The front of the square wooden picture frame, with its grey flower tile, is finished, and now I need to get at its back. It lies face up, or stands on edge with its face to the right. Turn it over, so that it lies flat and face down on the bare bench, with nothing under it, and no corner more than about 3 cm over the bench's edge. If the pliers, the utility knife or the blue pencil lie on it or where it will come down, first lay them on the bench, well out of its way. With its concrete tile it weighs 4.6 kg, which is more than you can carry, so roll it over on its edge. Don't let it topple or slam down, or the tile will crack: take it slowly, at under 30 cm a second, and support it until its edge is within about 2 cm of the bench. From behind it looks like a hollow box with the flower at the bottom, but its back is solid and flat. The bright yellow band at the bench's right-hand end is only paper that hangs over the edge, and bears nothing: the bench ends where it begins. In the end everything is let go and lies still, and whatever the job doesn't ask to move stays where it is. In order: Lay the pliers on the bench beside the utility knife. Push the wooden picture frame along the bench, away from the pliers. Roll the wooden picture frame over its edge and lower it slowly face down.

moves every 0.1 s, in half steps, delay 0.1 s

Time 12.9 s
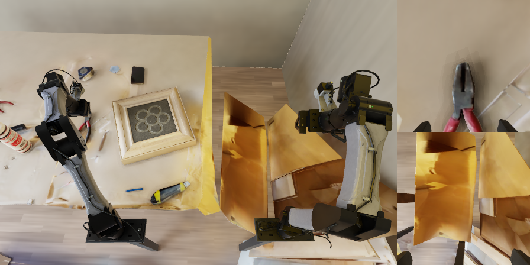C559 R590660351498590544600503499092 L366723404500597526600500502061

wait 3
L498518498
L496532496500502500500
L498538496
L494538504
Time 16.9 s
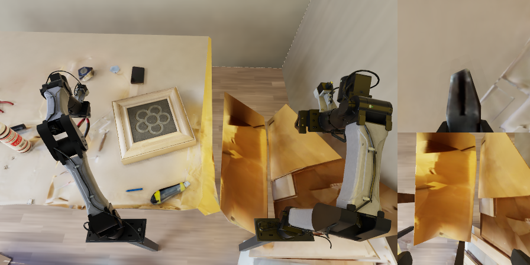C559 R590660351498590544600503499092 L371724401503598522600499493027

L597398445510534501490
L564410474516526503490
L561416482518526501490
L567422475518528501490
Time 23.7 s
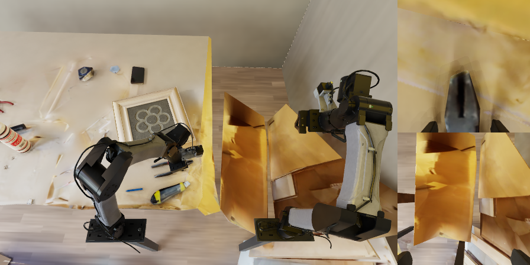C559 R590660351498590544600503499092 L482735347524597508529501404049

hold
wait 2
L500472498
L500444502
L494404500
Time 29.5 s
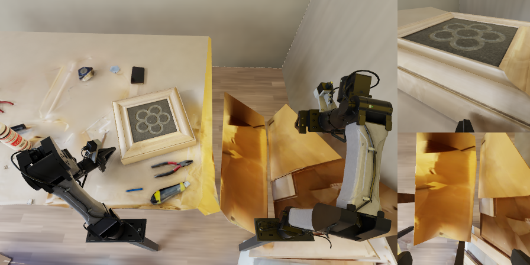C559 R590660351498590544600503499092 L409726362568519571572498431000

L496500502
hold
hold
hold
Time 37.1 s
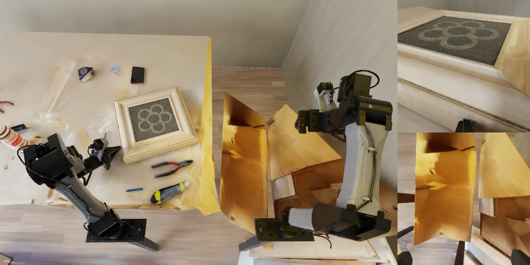C559 R590660351498590544600503499092 L415728365572520566568500426000

L488500495
L492500497
L486498499
L486498501
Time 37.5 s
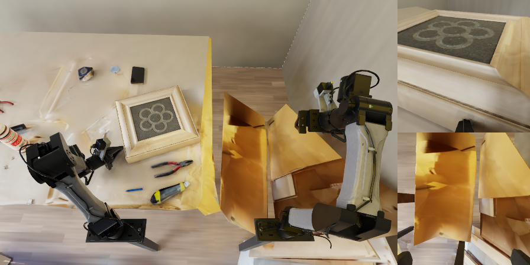C559 R590660351498590544600503499092 L417728365573520565566499425000

L486498501
L483498487500494500500
L480498473500494498500
L489498455502488500500
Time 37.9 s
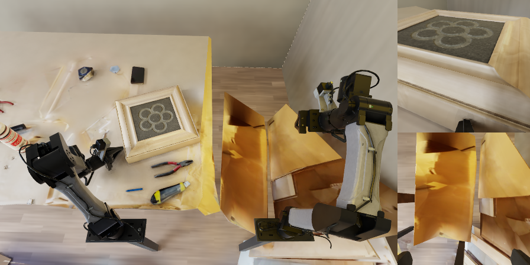C559 R590660351498590544600503499092 L416728364574520565566499425000

L504498442502484500500
L519500449500486500500
L512496475504488504500
L496492502509490507500
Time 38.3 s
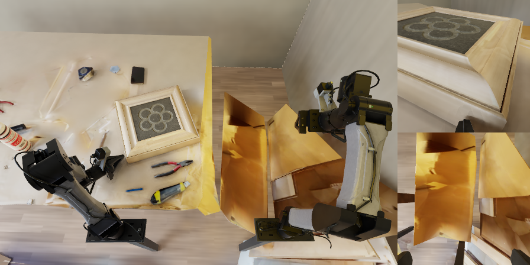C559 R590660351498590544600503499092 L419729354571519568570493429000

L491494511509492509500
L487496513507492510500
L489500511503492508500
L501500510502498506500
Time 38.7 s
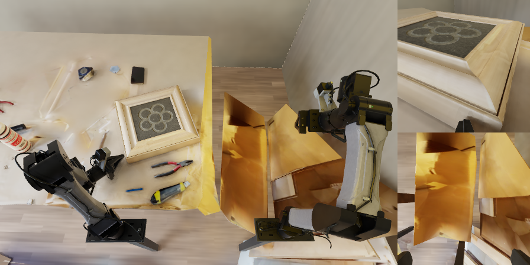C559 R590660351498590544600503499092 L419727354569518570572497430000

L511500511505504508500
L517500513507506508500
L517498515507508508500
L517498515507508508500
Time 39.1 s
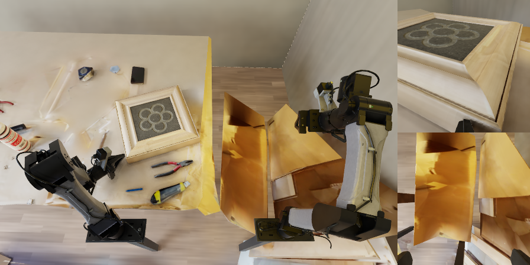C559 R590660351498590544600503499092 L420727355570517569571498429000

L517500513505506508500
L517500513504506506500
L517500513504506506500
L540500529507520508500
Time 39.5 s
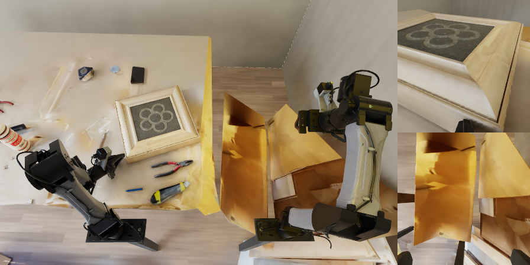C559 R590660351498590544600503499092 L420727355570517569571498429000

L565500546509534509500
L592500550507546508500
L500500500500500500500
L500500500500500500500
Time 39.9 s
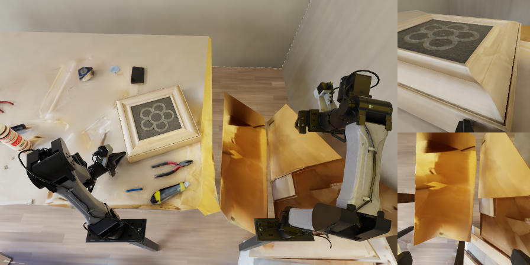C559 R590660351498590544600503499092 L421727357571518568569499428000

L502498504502506502500
L496498506
L492498505
L494500502
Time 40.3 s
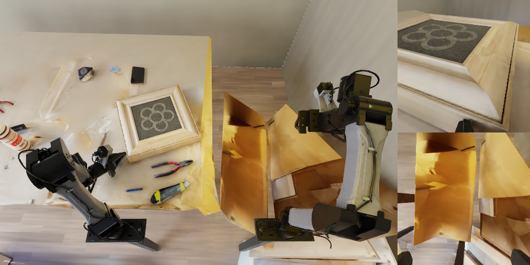C559 R590660351498590544600503499092 L421727357573517566568498426000

L494500502
L492500505
L492500505
L498498506502502504500
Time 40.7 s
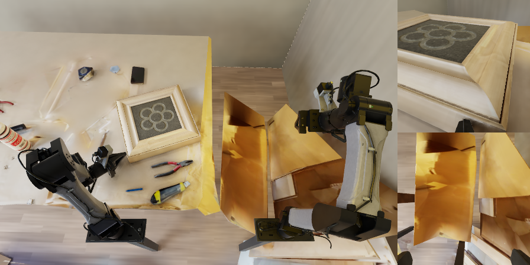C559 R590660351498590544600503499092 L421727356573517566567499426000

L505496508504504504500
L511494509506506504500
L517494509506508504500
L521494511506510504500
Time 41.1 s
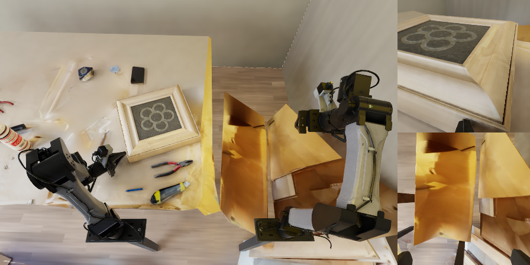C559 R590660351498590544600503499092 L421726357573518566567500426000

L521494511506510504500
L521494511506510504500
L521494511506510504500
L521494511506510504500
L521494511506510504500
L521494511506510504500
L521494511506510504500
L521494511506510504500
L521494511506510504500
L521494511506510504500
L521494511506510504500
L521494511506510504500
L521494511506510504500
L521494511506510504500
L521494511506510504500
L521494511506510504500
L521494511506510504500
L521494511506510504500
L519498521507512512500
L520504529507512518500
L518504529507512518500
L500500500500500500500
L500500500500500500500
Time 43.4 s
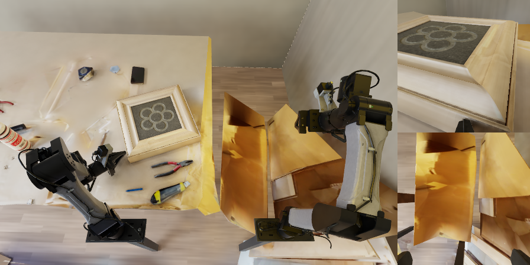C559 R590660351498590544600503499092 L421726358574518565566502425000

L504502494
L506502494
L497506488494496496500
L489510481490494495500
L493514482490496495500
L497514488494496496500
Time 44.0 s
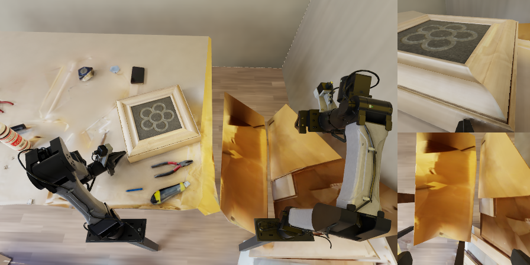C559 R590660351498590544600503499092 L420727357573519565567500425000

L528504506498504498500
L557496516498512500500
L580492523498516500500
L574492523498516500500
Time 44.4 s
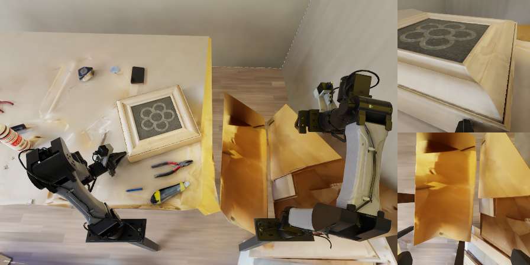C559 R590660351498590544600503499092 L422727357573519565567498426000

L595492536500522502500
L500500500500500500500
L500500500500500500500
L489500491
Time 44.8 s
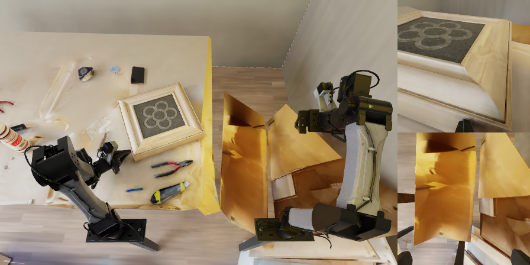C559 R590660351498590544600503499092 L426726359575520563565496424000

L490498495
L488498499
L494498498
L496500500
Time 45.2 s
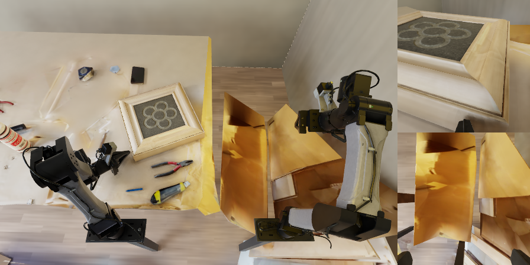C559 R590660351498590544600503499092 L425726358575520563564496424000

L494498500
L494498502
L494498502
L496498502
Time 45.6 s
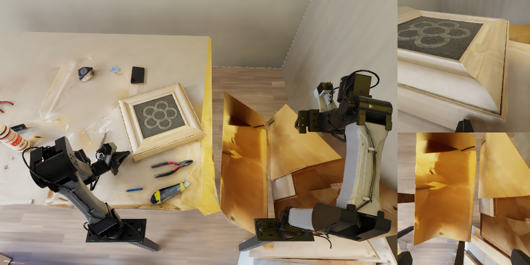C559 R590660351498590544600503499092 L425727358575520563565496424000

L496498502
hold
hold
hold
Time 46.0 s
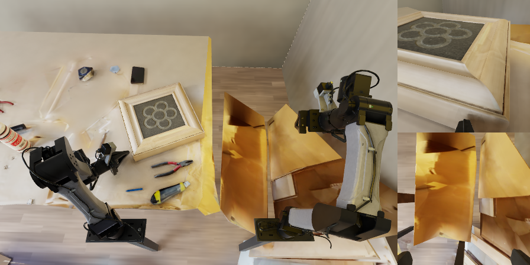C559 R590660351498590544600503499092 L425726358575520563565497424000

hold
L498508498502504502500
L496516498506508504500
L498516496504508504500
L505520490
L539514489494510494500
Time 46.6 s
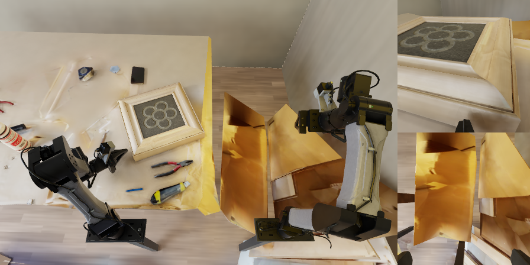C559 R590660351498590544600503499092 L423726360576519562563504422000

L568504497492514495500
L590496504492518495500
L573498505492514497500
L500500500500500500500
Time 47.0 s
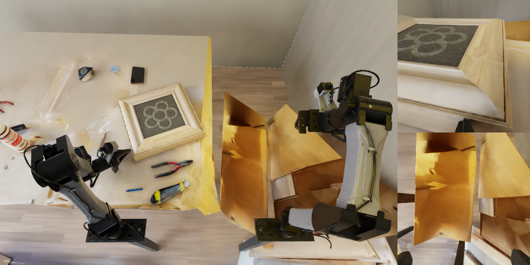C559 R590660351498590544600503499092 L426725360578519560560504420000

L500500500500500500500
L486504495
L492504497
L496504494
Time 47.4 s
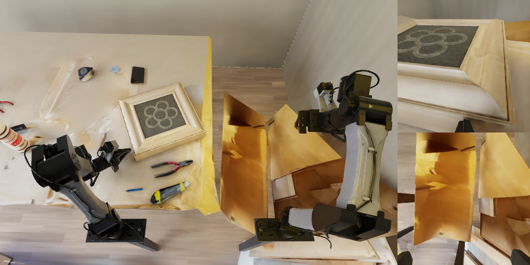C559 R590660351498590544600503499092 L426725360578519559560505420000

L504506494
L506506494
L504504496
L504504496
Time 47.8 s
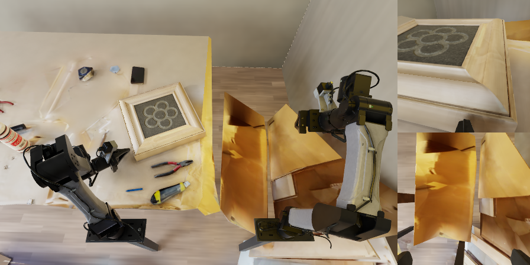C559 R590660351498590544600503499092 L425725360578519559560505420000

L504504496
L504504498
L502504498
L502504498
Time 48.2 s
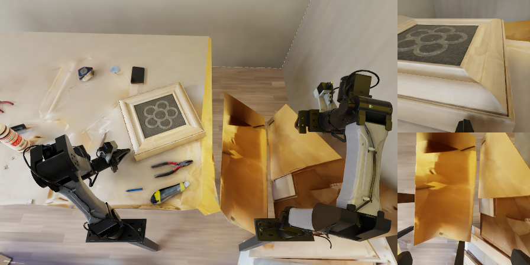C559 R590660351498590544600503499092 L426725360579519559559504420000

L505516490494500496500
L507530482487498493500
L507528482487498493500
L505526482490498495500
L532512494492508497500
L560506504494518496500
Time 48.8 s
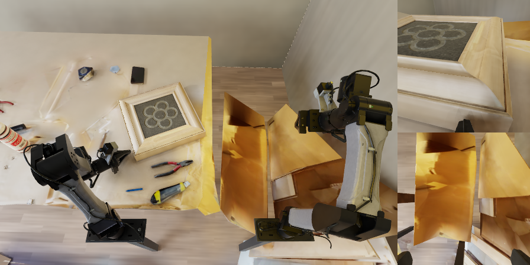C559 R590660351498590544600503499092 L426727359579519559559502420000

L585502514494528496500
L573502513494524498500
L500500500500500500500
L500500500500500500500
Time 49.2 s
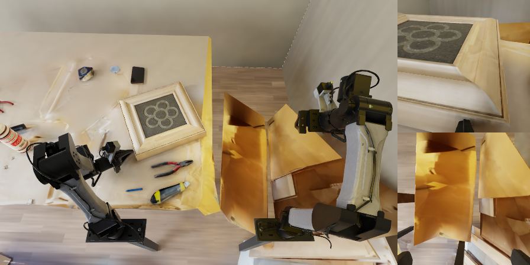C559 R590660351498590544600503499092 L429727359581519556557499418000

L486502495
L488502497
L492502497
L498502496
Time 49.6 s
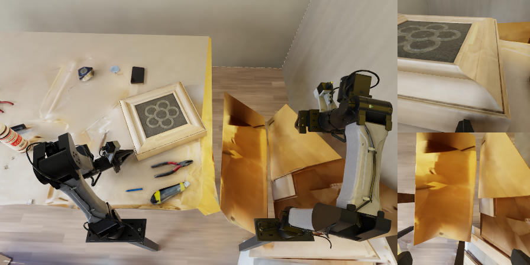C559 R590660351498590544600503499092 L429727359581519555556500417000

hold
hold
L496500502
L496500502
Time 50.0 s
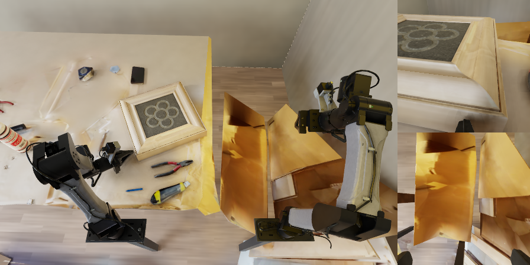C559 R590660351498590544600503499092 L429727359581519555556499417000

hold
hold
hold
hold
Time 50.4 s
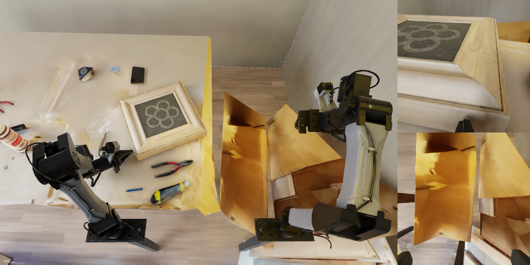C559 R590660351498590544600503499092 L428727359581519555556500417000

L510502505500504500500
L523504509500508500500
L549502519500514500500
L574498525498520500500
L590496534500524502500
L500500500500500500500
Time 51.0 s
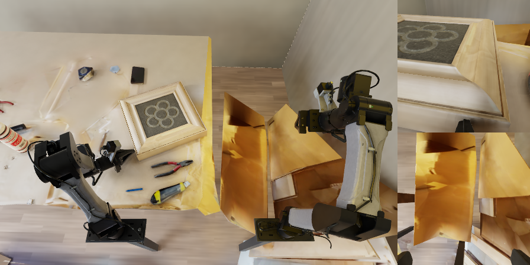C559 R590660351498590544600503499092 L430727360583518554555497416000

L500500500500500500500
L485502493
hold
L506498498
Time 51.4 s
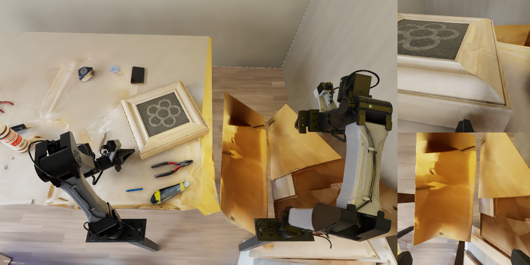C559 R590660351498590544600503499092 L430727360583518553555496416000

L506498500
L504498500
L504498500
L516500505
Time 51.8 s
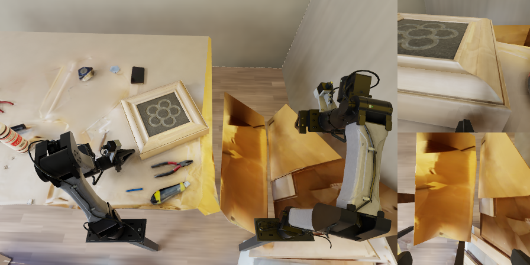C559 R590660351498590544600503499092 L430727360583518553555496416000

L525500510
L535502514500504500500
L535504516498504500500
L558504524500512502500
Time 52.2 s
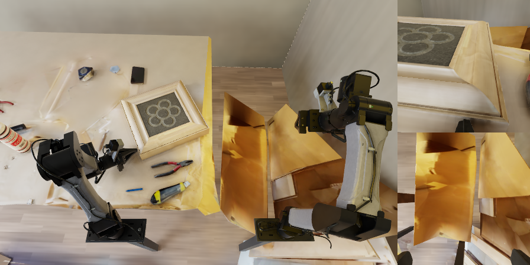C559 R590660351498590544600503499092 L433726360584517552553495415000

L584500534502520504500
L607498543505526508500
L595498540505522508500
L500500500500500500500
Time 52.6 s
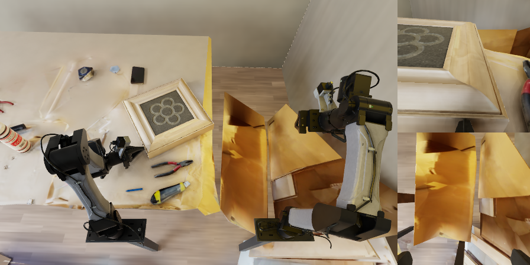C559 R590660351498590544600503499092 L441726362588516545546492412000

L500500500500500500500
L488502497
L488502497
L490500499
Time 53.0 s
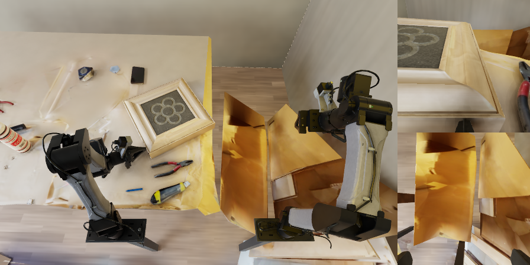C559 R590660351498590544600503499092 L442726362589516543544491411000

L492498501
L492496503
L492494505
L492494505
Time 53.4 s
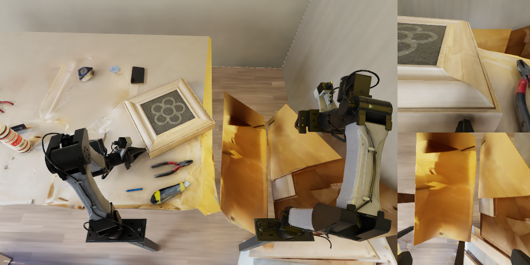C559 R590660351498590544600503499092 L442727361589516542544491411000

L492494507
L494494504
L498496504
L498498502
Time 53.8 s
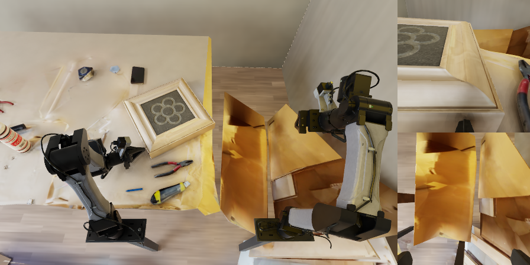C559 R590660351498590544600503499092 L441726361589516543544492411000

hold
hold
L492474497
L485448491498500504500
L483410487499498510514
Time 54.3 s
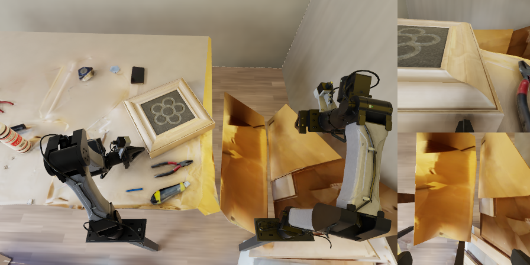C559 R590660351498590544600503499092 L440724362589516544545493411000

L489394479493496516506
L516418477488490525506
L539452483482484533500
L556490496481478539510
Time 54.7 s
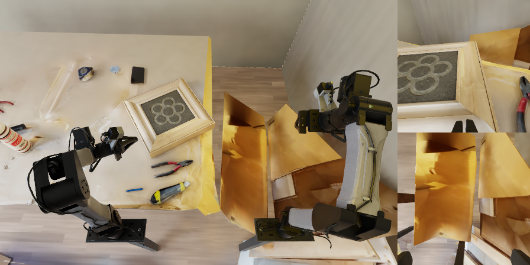C559 R590660351498590544600503499092 L439703362585521548547509412006

L565516506479474540508
L557534518481466541511
L550536529487460545507
L546532535495458548511
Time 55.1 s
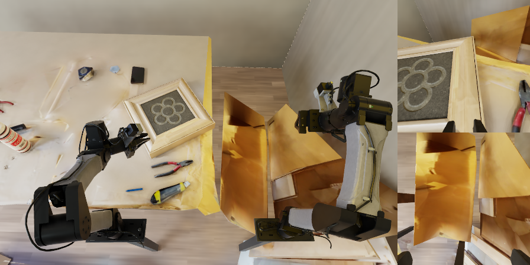C559 R590660351498590544600503499092 L450698361579536550547516413018

L541524541501456550507
L537516548507454552511
L534504556511454551507
L534494560517452551511
